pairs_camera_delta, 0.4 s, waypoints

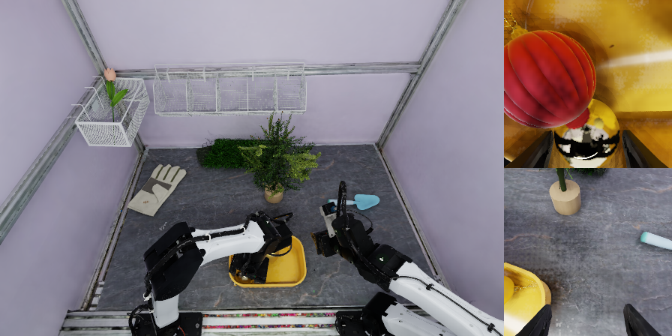R 226 203 805, -23 -9 97, 94 -26 20, 69. L -22 342 802, -22 72 65, 95 31 -2, 65. Camera 879, -1 -64 -77

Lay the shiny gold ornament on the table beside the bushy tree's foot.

R: rotation rx=+0.0 ry=-0.1 rz=+0.0 grip=+1 | L: position x=+3 y=+5 z=+15 rotation rx=+1.1 ry=+1.0 rz=-0.9 grip=+1
